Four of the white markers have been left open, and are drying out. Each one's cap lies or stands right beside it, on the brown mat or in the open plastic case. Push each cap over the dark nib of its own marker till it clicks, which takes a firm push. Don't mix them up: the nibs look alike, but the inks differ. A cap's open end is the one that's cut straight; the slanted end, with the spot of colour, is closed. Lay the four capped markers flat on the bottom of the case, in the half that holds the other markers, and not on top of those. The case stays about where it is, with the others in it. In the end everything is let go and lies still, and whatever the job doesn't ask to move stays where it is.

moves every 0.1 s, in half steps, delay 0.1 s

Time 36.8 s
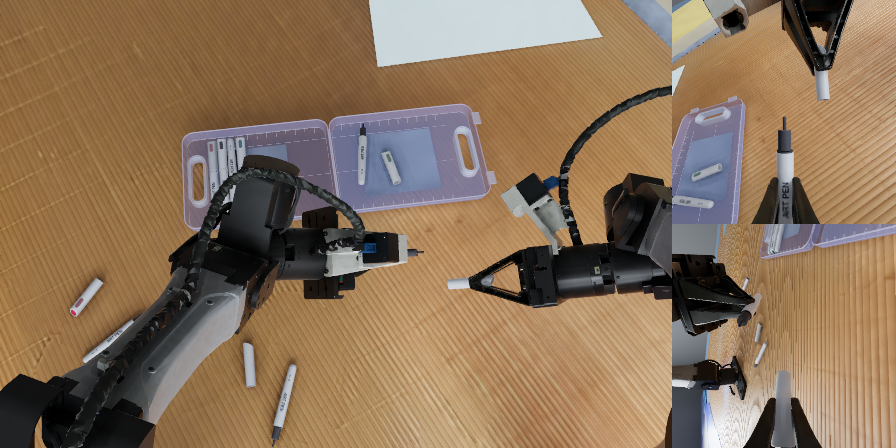C567 R540675304412547505546583532012 L515675313583552519503530405011

R483458517510506523490 L467566463478498520490
R480454519510508525490 L469572461476496524490
R480452519512508525490 L473574460474496524490
R480452519512508525490 L475574456474496526490
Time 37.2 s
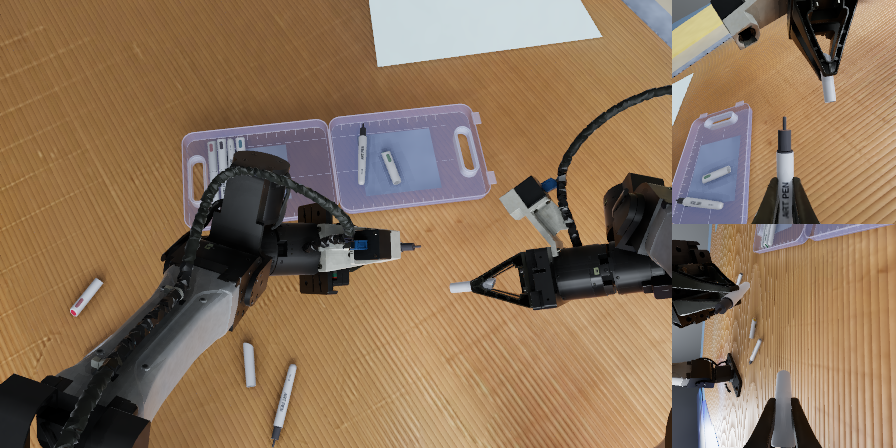C567 R541677303414550504549581532012 L514673314585549519503533406011

R478452518510508527490 L475574456472496526490
R479450516510508527490 L475576458472496526490
R479450516510508527490 L475576458472496526490
R479450516510508527490 L475576458472496526490
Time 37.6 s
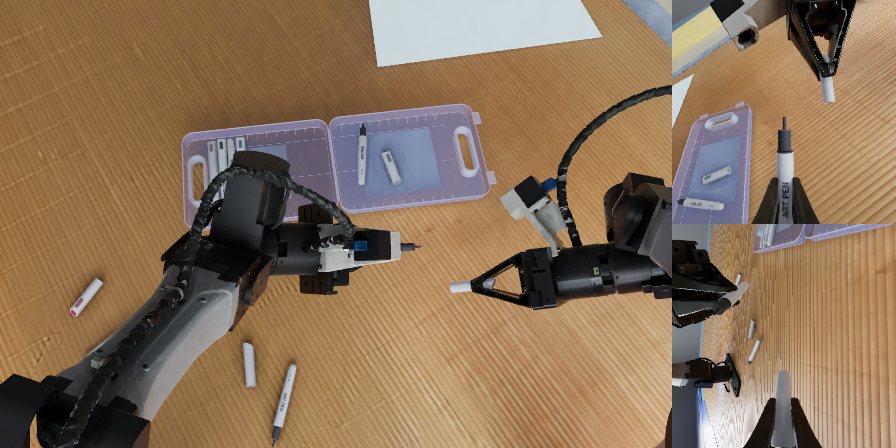C567 R541677303414550504549581533012 L514673314585548519502533406011

R479450516510508527490 L475576458472494526490
R479450516510508527490 L475576458472494526490
R479450516510508527490 L475576458472494526490
R479452516510506527490 L475576458472494526490
R481454515510506525490 L475576458472494526490
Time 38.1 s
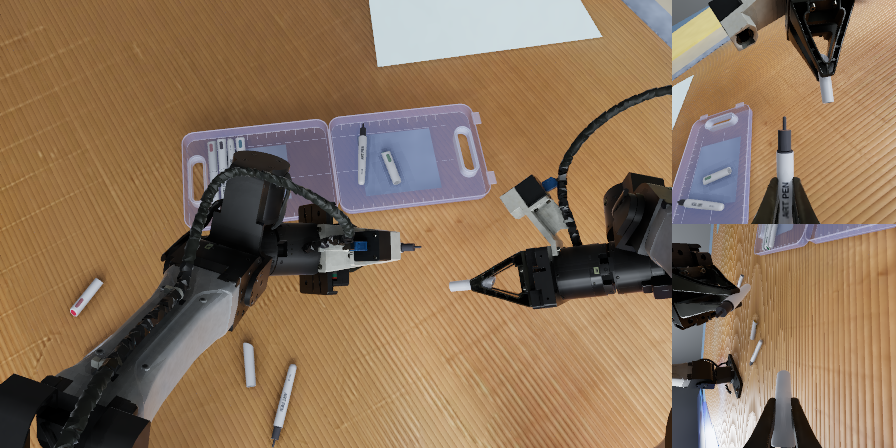C567 R540676304413549505548582532012 L514673314585548519502534406011

R485460513508506521490 L475576458472494526490
R487462513509506519490 L475572460472494526490
R487464511509504517490 L477564466474494524490
R487466511509504517490 L480550472478494520490
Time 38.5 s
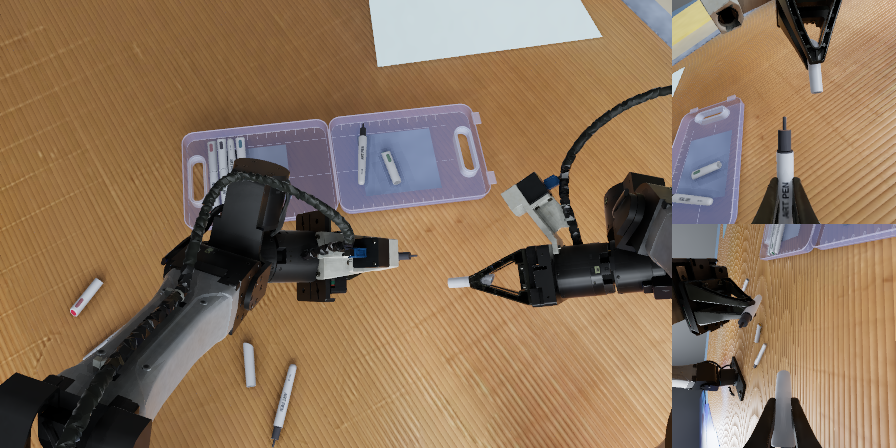C567 R540675304412547506546582533012 L513676312584551518502531405011

R487466511507504517490 L482544476481496517490
R487468511507504517490 L484542477481496517490
R489466511507504517490 L484542477481496515490
R489468511507504517490 L486540477481496515490
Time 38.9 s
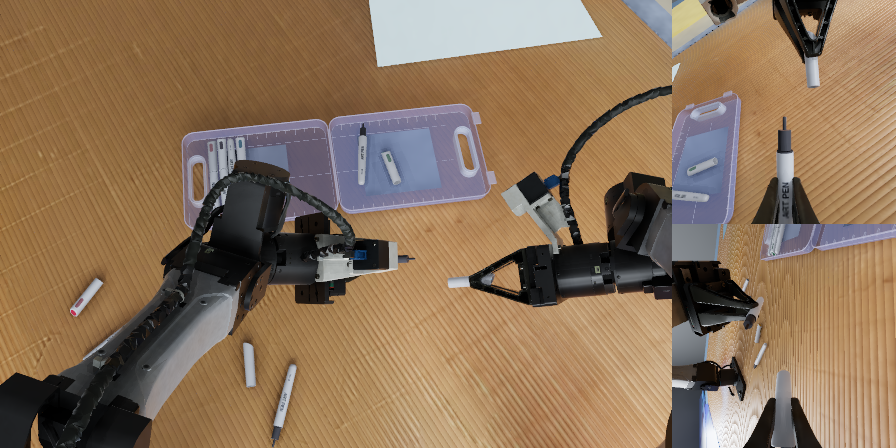C567 R540675304412547506546582533012 L512677312583553518501530405011

R489468511507504517490 L486540477481496515490
R487468511507504517490 L486540477481496515490
R487466511507504517490 L486540479481496515490
R487466511507504517490 L486540479481496515490
R489468511507504517490 L484540477481496515490
R489468511507504517490 L486540479481496515490
R489468511507504517490 L486540477481494515490
R487466511507504517490 L486540477481494515490
R487466511507504517490 L500500500500500500490
R489470511507504517490 L500500500
R489470511507504515490
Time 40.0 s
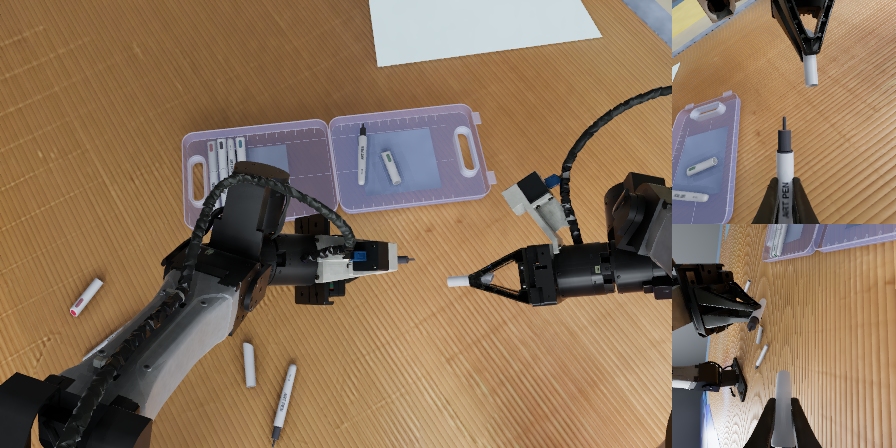C567 R540674304411546507545583533012 L513677312583552519501532405011

R491472511507504515490 L497510490492500503490
R491472509507504515490 L495516486488500505490
R491472509507504513490 L495518484485498507490
R491474509507504513490 L495520484485498507490
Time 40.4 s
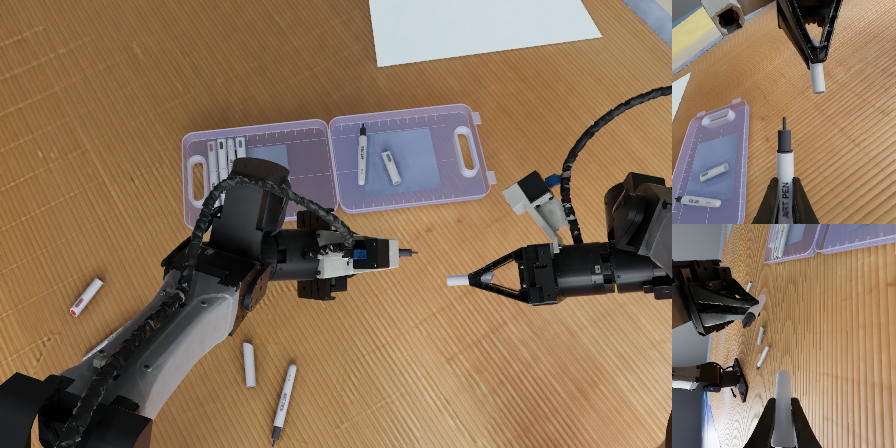C567 R539674304411545507545583533012 L513675313584550520501535406011

R491474509507504513490 L495520484485498507490
R491476509505504512490 L493520485487498507490
R491476509505504512490 L493520483485498507490
R491476509505504512490 L493520483485498507490
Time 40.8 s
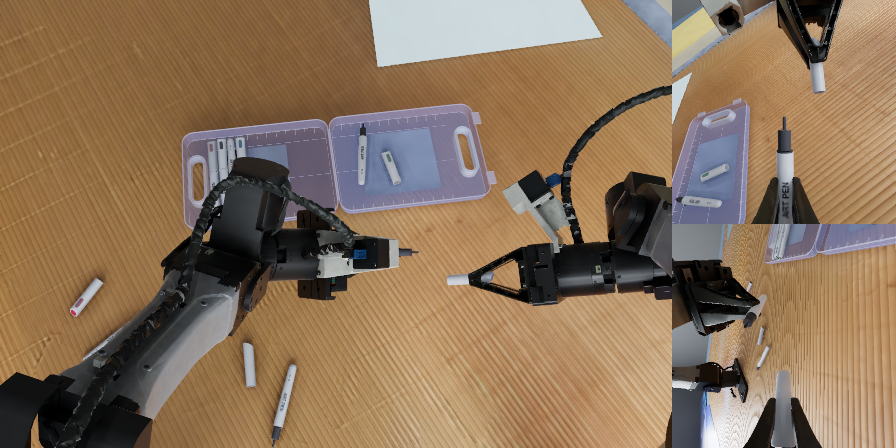C567 R539674304411545507545583533012 L513675313585550520501535406011

R491476509505504512490 L493520483485498507490
R491476509505504512490 L493520483485498507490
R491476509505504512490 L493520483485498507490
R493478507505502512490 L493520483485498507490
R495484508505502508490 L493520483485498507490
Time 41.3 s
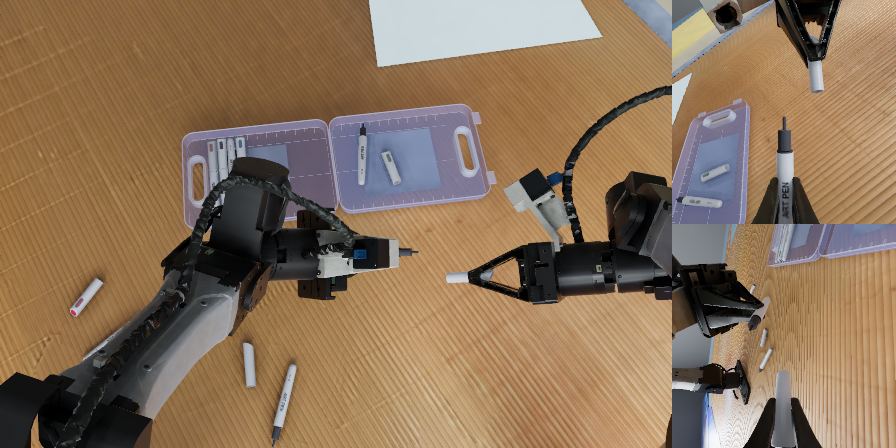C567 R539673305410544508544584533012 L513675313585549520501536407011

R496490504504500506490 L493520483485498507490
R498492504 L493518485487498507490
R498494504 L495516490490498505490
R500496502 L494510494494498506490
